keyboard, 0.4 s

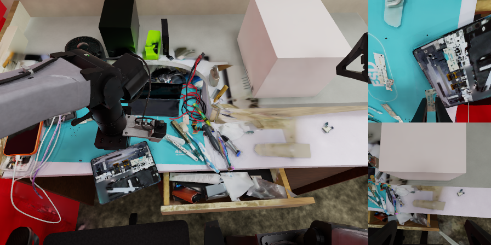R 325 243 247, -5 88 48, 100 1 9, 92. L -135 492 205, -3 100 -3, 0 -3 -100, 13. Camera 553, 4 88 47, 100 -5 0

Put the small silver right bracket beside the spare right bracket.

L> d25 f9 s24 q9 x2
